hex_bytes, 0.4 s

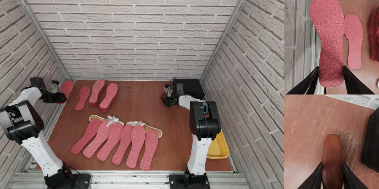R 198 764 566, -20 80 57, 94 -1 34, 43. L -566 712 526, 0 89 46, 100 -1 2, 56. Camera 802, 1 78 63, 100 -1 0

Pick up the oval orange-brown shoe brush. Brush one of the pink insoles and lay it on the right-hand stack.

7F17FF7FD802801800B228037FC80C7F88027F6835
